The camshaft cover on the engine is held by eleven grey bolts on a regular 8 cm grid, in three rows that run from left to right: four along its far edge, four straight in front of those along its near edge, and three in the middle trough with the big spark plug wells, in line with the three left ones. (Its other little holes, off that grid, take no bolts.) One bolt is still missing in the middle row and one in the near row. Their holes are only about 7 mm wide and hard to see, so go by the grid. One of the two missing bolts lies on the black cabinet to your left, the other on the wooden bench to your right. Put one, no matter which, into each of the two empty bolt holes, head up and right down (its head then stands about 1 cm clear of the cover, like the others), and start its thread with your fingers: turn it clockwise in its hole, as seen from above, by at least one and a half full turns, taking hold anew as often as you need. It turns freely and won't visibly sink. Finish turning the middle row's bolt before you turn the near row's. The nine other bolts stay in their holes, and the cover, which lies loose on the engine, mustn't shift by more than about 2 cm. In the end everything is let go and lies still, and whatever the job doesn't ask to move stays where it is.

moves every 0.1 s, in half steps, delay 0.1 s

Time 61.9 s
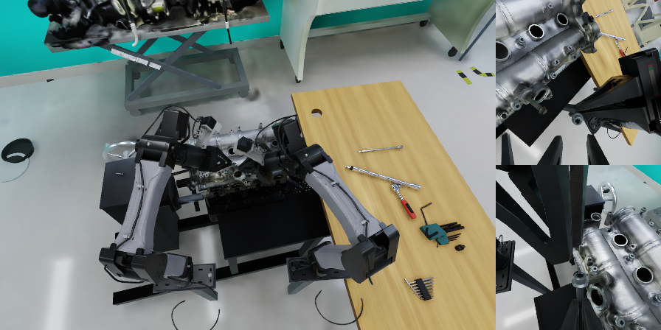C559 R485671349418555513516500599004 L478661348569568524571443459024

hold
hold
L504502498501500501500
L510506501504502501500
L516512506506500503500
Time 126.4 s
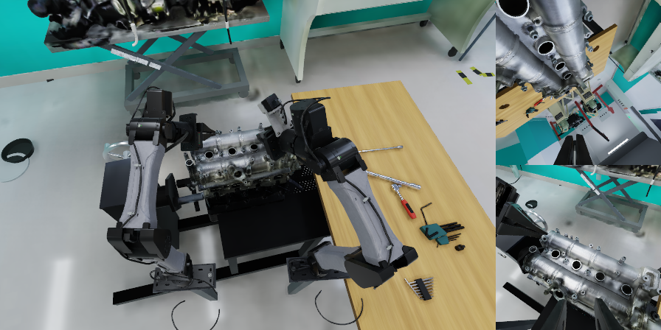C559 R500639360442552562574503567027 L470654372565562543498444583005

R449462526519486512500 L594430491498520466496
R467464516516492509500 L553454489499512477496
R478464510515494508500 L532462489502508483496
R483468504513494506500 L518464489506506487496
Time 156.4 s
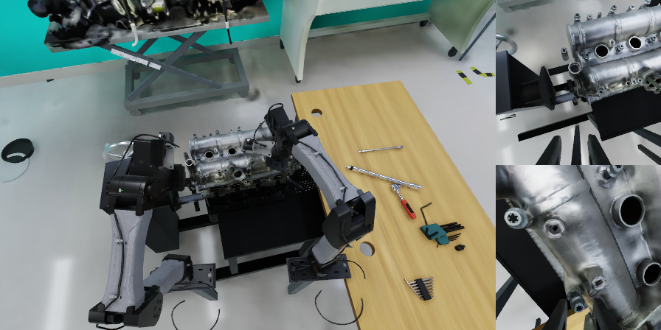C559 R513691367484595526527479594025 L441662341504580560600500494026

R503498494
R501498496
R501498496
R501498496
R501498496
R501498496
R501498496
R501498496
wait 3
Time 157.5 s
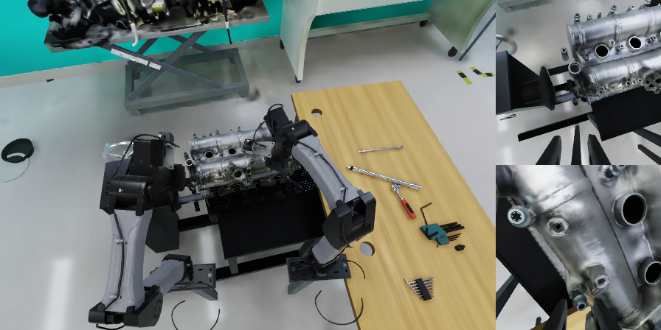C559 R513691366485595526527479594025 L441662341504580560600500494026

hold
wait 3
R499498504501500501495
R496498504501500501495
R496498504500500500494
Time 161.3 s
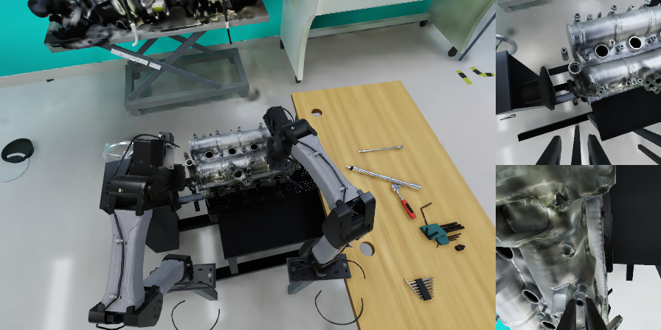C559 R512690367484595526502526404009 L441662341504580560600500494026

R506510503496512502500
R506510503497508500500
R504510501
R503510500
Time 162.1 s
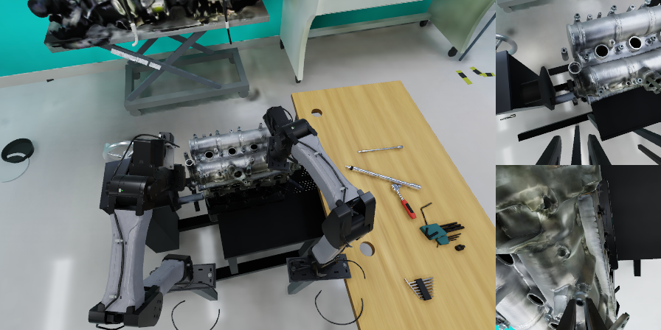C559 R512690367484595526494525403009 L441662341504580560600500494026

R501502499499498499510
R504496496499498499507
R507490495
R508480494
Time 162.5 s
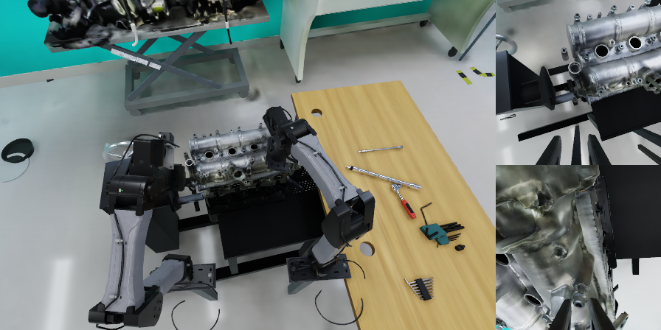C559 R511691367483595524494524403018 L441662341504580560600500494026

R510474492
R511474494504488493500
R508472497508476491500
R508476497513434480500
R508478497521394468500
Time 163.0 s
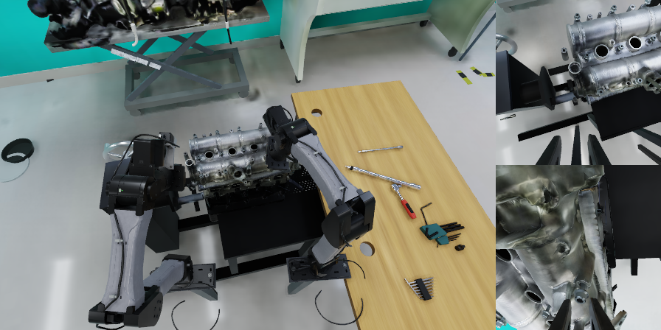C559 R511690367483595525499525403018 L441662341504580560600500494026

R508482497526364459506
R507484498529350456506
R506482500530342455500
R504482501532338453500
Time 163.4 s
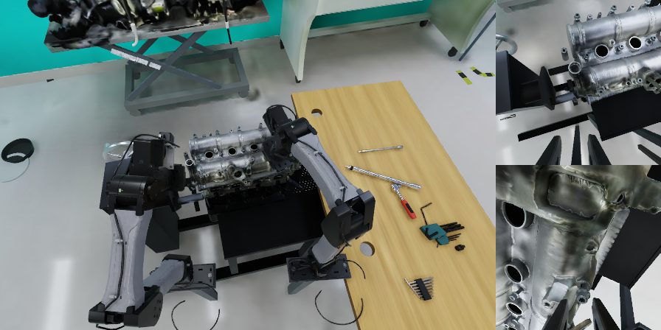C559 R511690366483596524556529422023 L441662341504580560600500494026

R503482503532334453500
R504482504533334455500
R504482504533334455500
R503482503533332455500
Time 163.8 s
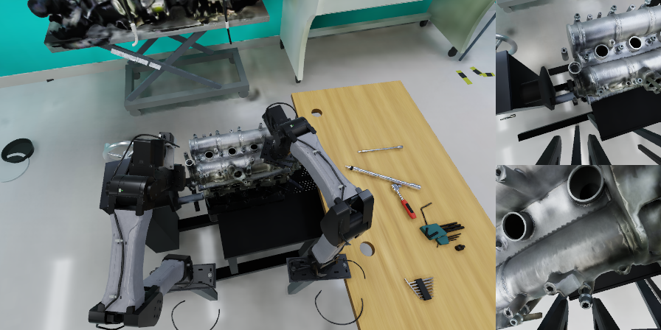C559 R511690366484596523597520487023 L441662341504580560600500494026

R503484503535332453500
R506486503535332453500
R506488503536334454500
R506490503536334454500
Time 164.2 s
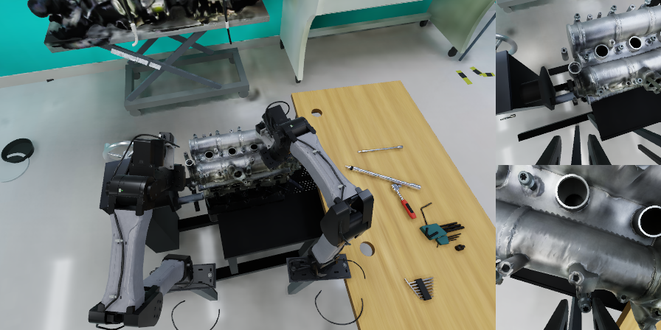C559 R511690366484596523580499561023 L441662341504580560600500494026

R506494503528378466500
R506498503520422478500
R503498503514456488500
R500500503510474495500
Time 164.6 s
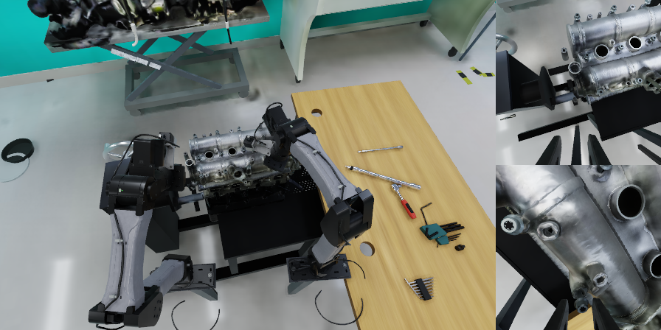C559 R513691366486596523536484592023 L441662341504580560600500494026

R497498503508482500500
R496496504507488501500
R493492505509490502500
R492488506509490502500
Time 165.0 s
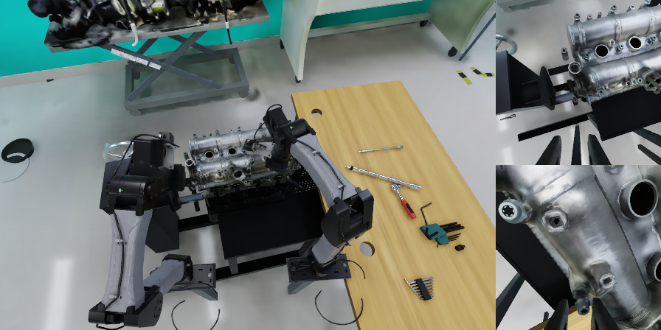C559 R514693366487597522531482594023 L441662341504580560600500494026

R492486506507490504500
R492486506509492505500
R492486506509494505500
R490486505506496505500
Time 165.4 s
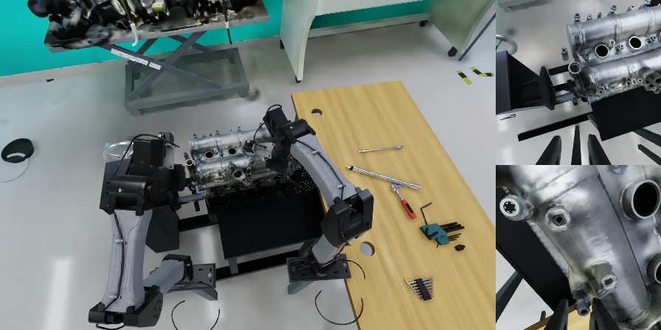C559 R514693366488597522528482594023 L441662341504580560600500494026

R490486505506498505500
R490486505506500505500
R494486503506500505500
R499486501506500505500
R499488501506500505500
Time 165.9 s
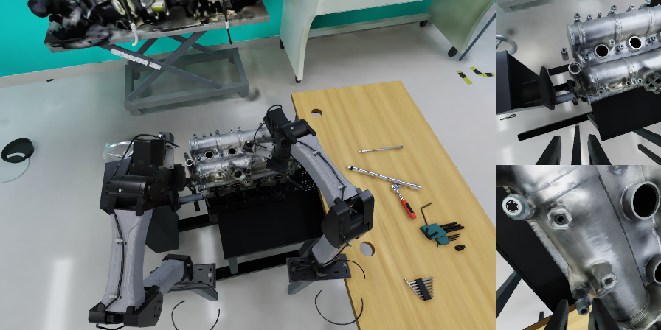C559 R514692366487596523527481594023 L441662341504580560600500494026

R500492500
R507502495
R516510488493502493500
R519512485491504492500
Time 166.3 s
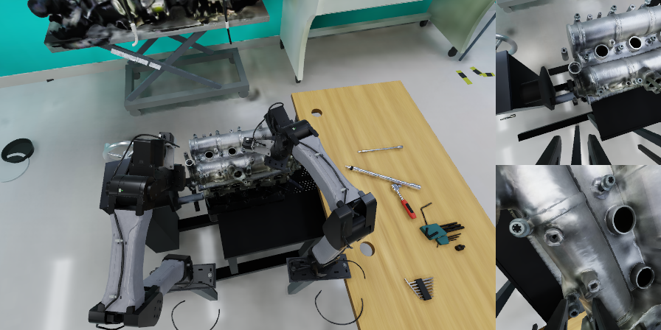C559 R511690368481594529526477594023 L441662341504580560600500494026

R520512483491504492500
R519512482491504492500
R516512482491504492500
R513510485491504492500
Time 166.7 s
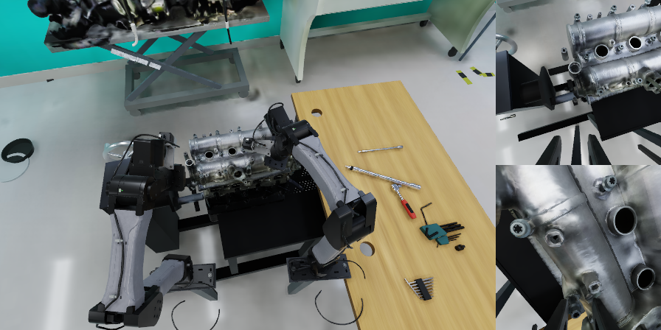C559 R511690368481594528526477594023 L441662341504580560600500494026

R511508488494504492500
R508506491495502493500
R507506495496504496500
R504504498
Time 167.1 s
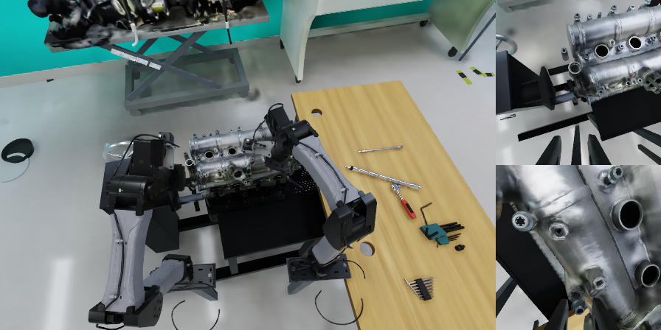C559 R512690367483595527526478594023 L441662341504580560600500494026

R503504500
R503504500
R503504500
hold
hold
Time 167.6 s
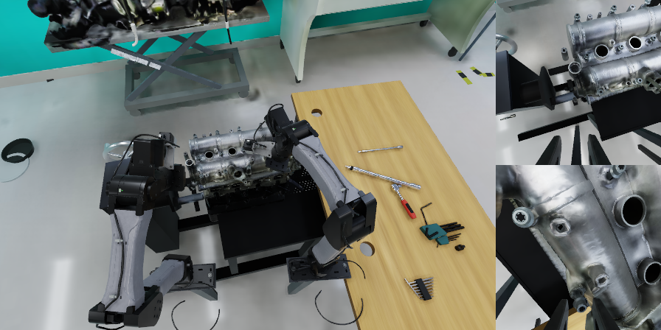C559 R513691366484595526527479594024 L441662341504580560600500494026

R499502504
R499500504
R496500504
R496500504
R496500504
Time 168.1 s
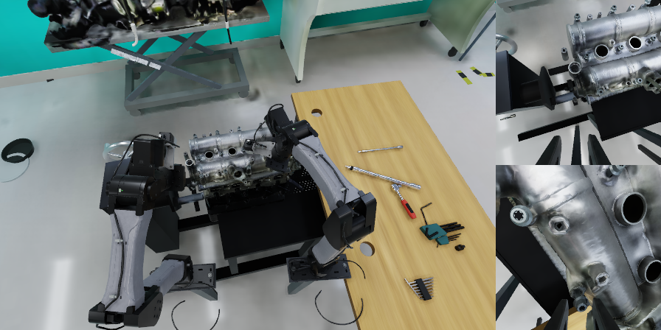C559 R513691366484595526528479594024 L441662341504580560600500494026

R497498503
R497498503
hold
hold
hold
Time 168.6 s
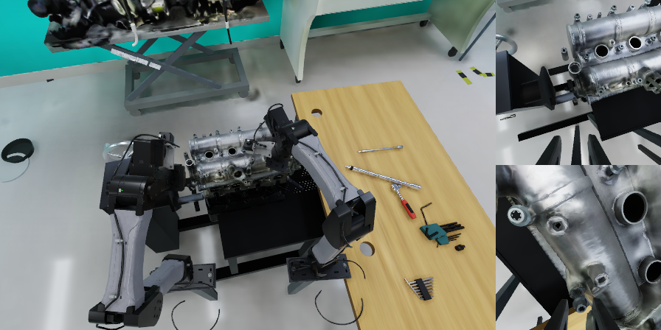C559 R513691366485596525528480594024 L441662341504580560600500494026

hold
R499500499500498500485
R499500499500498500485
R499500499500498500492
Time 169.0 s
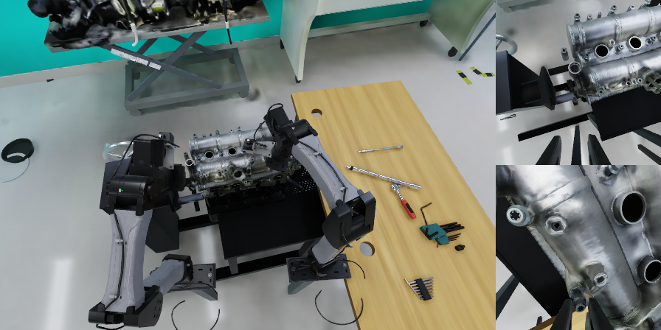C559 R513691367485596526528479594014 L441662341504580560600500494026

hold
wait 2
R499502499496514504505
R499504499495530509500
R499504499487572520500
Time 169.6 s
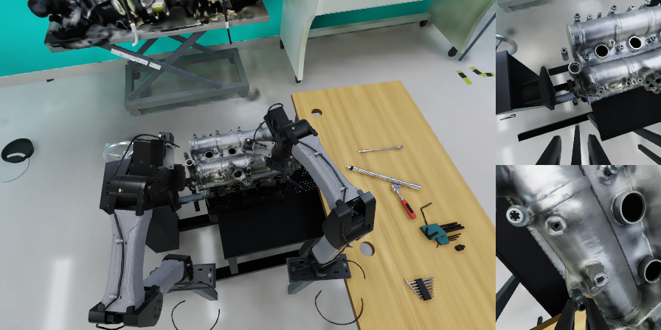C559 R513691367485596526530480593012 L441662341504580560600500494026

R499504499480608531500
R499504499476634538500
R499504499474648541500
R499504499472654545500
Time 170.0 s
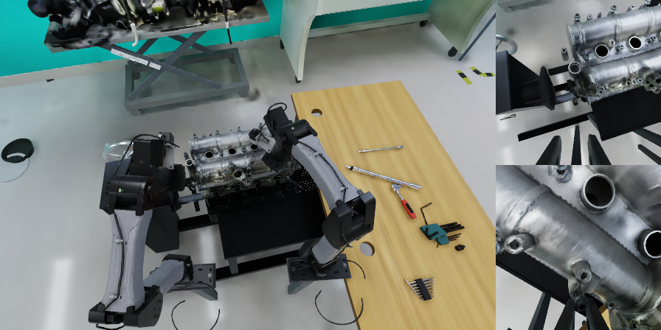C559 R513691366485596526570492571012 L441662341504580560600500494026

R500504500472658545500
R500504500471662547500
R500504500471662547500
R500506500471662547500
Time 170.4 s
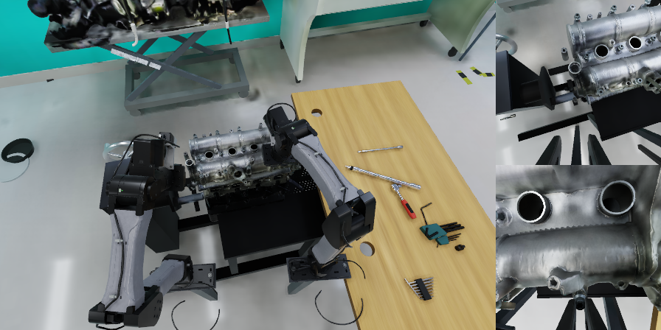C559 R513690367485595526599514505009 L441662341504580560600500494026

R500506500471662547500
R500506500471664547500
R499506501471664547500
R499506501471664547500
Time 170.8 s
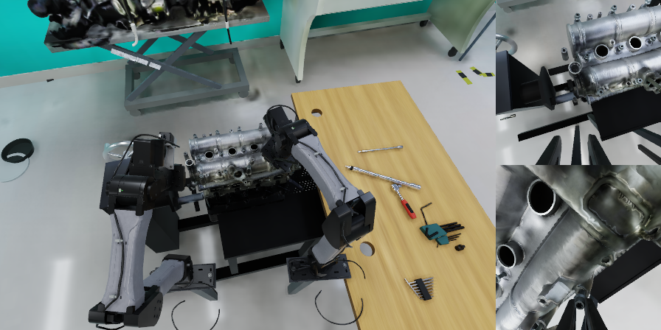C559 R512690367485596526571528435010 L441662341504580560600500494026

R500506503471664547500
R500506503479620535500
R500506503485576522500
R501506501491542513500
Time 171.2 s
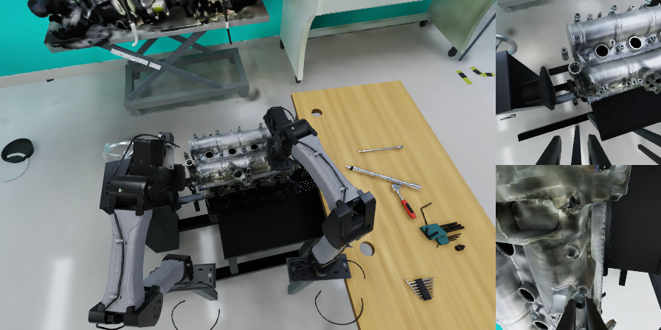C559 R512690367485595526509527404010 L441662341504580560600500494026

R501508501495524509500
R501508501496514504500
R501508501497510503500
R500508500497506503500
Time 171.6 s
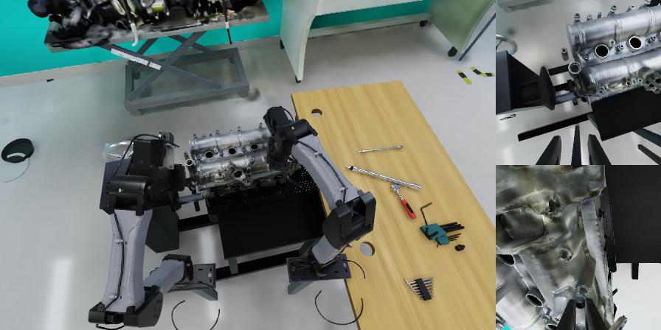C559 R512690367485595526496526403010 L441662341504580560600500494026

R500508500
R499508499
R499508499
R499508499
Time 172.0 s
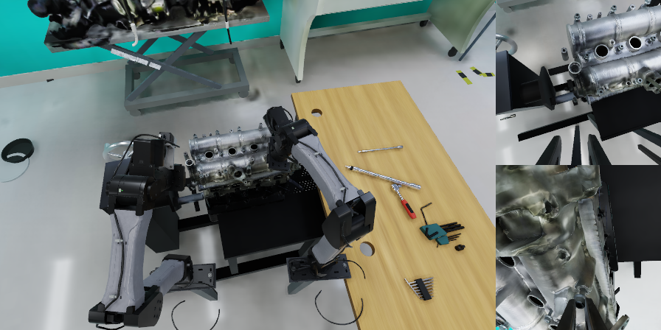C559 R512690367485595526494525403010 L441662341504580560600500494026

R499504499499498501514
R499502499500498500510
R501496496499498499505
R506484500
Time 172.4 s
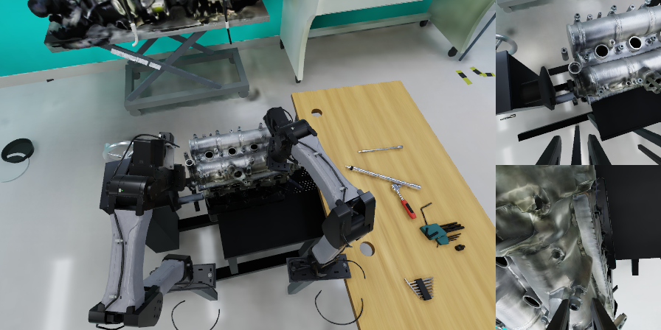C559 R512691366483596524494523403021 L441662341504580560600500494026

R508478500
R508472500
R507470501507488495500
R510472498508478491500
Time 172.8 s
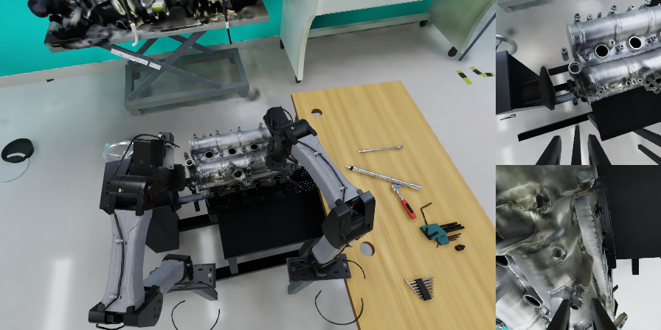C559 R511690366483595524494524403020 L441662341504580560600500494026

R510476498515434478500
R510478498523394466500
R510480498528364458500
R510482498530350455500
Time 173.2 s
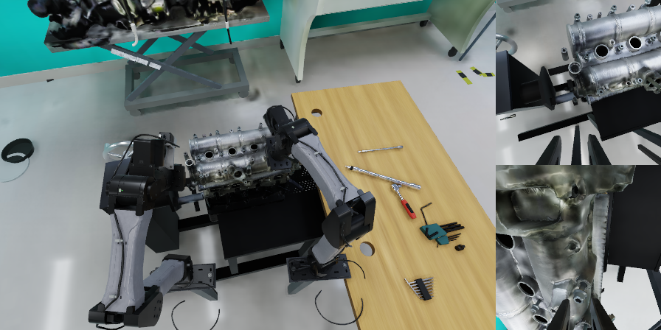C559 R511689367482595525523529407020 L441662341504580560600500494026

R510484501532342453500
R510484501533338452500
R509486502535336450500
R507488504535334450500
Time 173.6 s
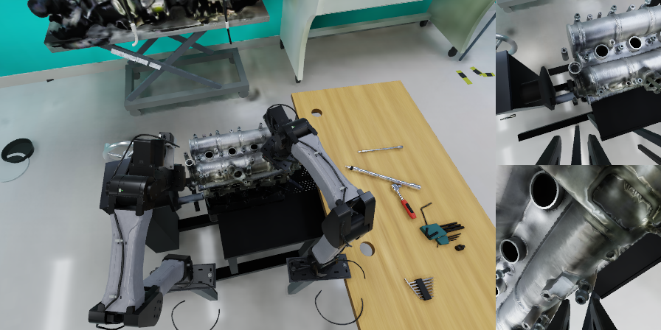C559 R511690366482595524582528450020 L441662341504580560600500494026

R509488505535334450500
R510492504535334450500
R510492504535334450500
R510494501535334450500
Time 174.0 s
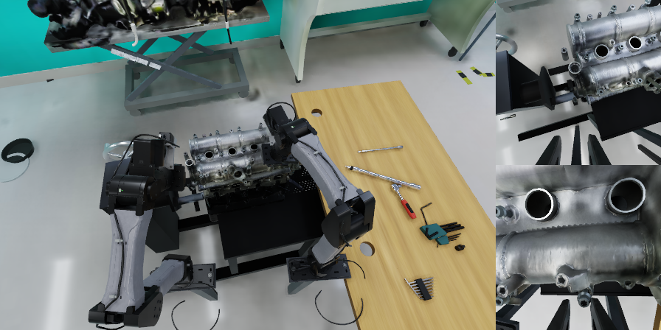C559 R511690366483596524596511525020 L441662341504580560600500494026

R510496501535334450500
R510498501535334450500
R509498502527378462500
R506496505520422475500
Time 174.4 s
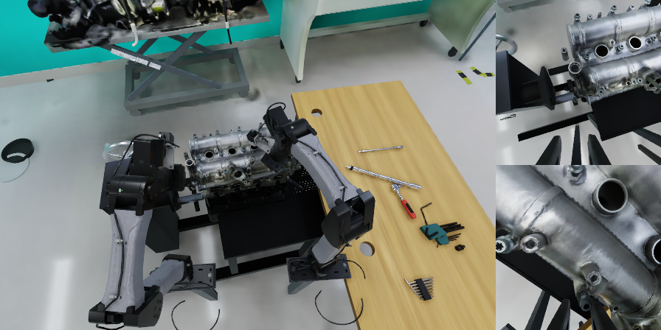C559 R512691366483596523552489584020 L441662341504580560600500494026

R506496505513456485500
R505496507511474491500
R505496507508484494500
R505498507508490494500
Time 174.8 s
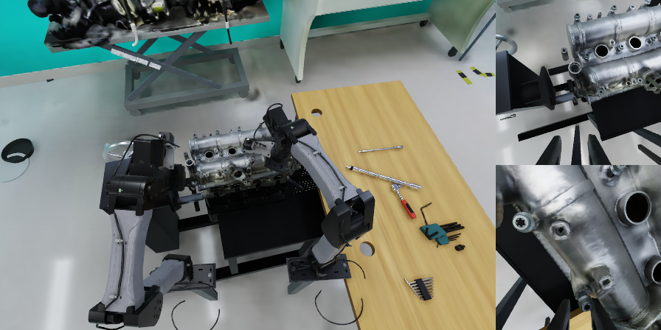C559 R512691365484596523531483593020 L441662341504580560600500494026

R505496507507492495500
R505498507507492495500
R505496507507492495500
R505496507507494495500
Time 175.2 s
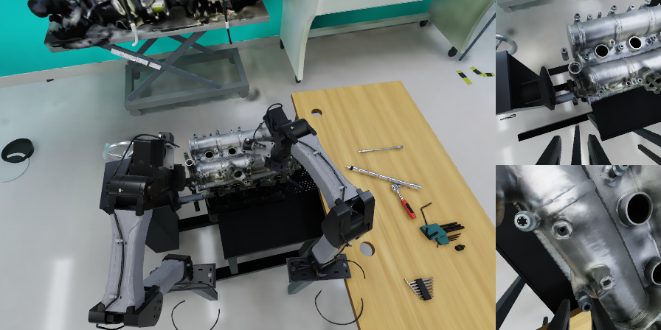C559 R512691365484596523530483594020 L441662341504580560600500494026

R505496507506494497500
R505496507506496497500
R503496506506498497500
R502496504506498497500
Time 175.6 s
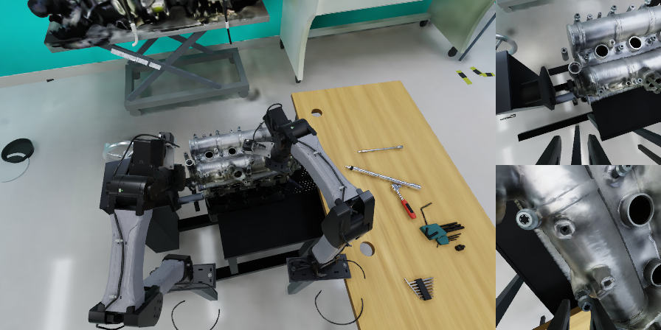C559 R512691366484596523528482594020 L441662341504580560600500494026

R503496506
R503496506504500498488
R503496506506500500488
R503498500503500500495
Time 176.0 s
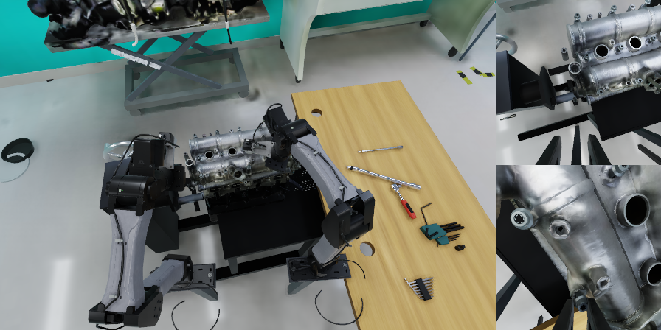C559 R512691366485596524527480594013 L441662341504580560600500494026

hold
hold
hold
R501500499497516503500
R501502499495530509500
